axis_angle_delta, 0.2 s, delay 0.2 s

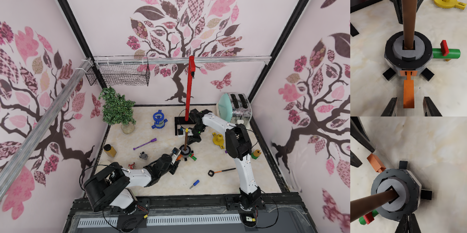R 335 -31 73, -26 43 -87, 96 13 -23, 0. L 232 52 52, 60 -55 -58, -68 -74 0, 30. Camera -127 63 894, 65 -1 -76, -3 -100 -1

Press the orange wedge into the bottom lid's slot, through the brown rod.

right position: -0.1 0.0 0.0; rotation: -0.07 0.99 0.11 0.2
left position: 0.6 -0.3 -2.2; rotation: 0.67 0.74 -0.07 0.9; gripper: 3.1
